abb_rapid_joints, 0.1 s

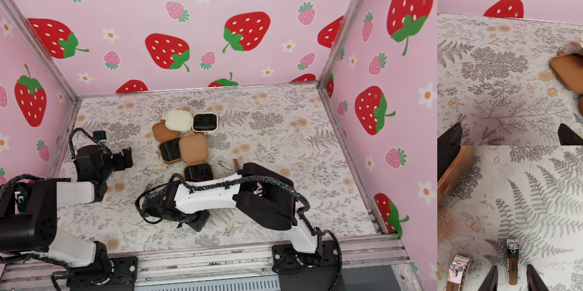R joints 74 118 82 -61 16 115, 143 15 31, 23 -20 -95, -66 -76 0, 30. L joints 1 90 25 35 3 -3, 386 302 81, 87 -4 -49, 0 -100 8, 92. Camera -136 -45 849, 56 -2 -83, -7 -100 -2
T_ROB_R: MoveAbsJ [73.8,118.3,82.1,-61.3,16.4,115.4], vmax, fine, tool0;
T_ROB_R: g_MoveTo 29.9;
T_ROB_L: MoveAbsJ [1.3,89.5,24.9,35.0,3.2,-2.8], vmax, fine, tool0;
T_ROB_L: g_MoveTo 91.8;

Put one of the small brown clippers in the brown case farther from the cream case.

T_ROB_R: MoveAbsJ [73.4,119.1,80.4,-58.9,16.4,115.5], vmax, fine, tool0;
T_ROB_R: g_MoveTo 29.2;
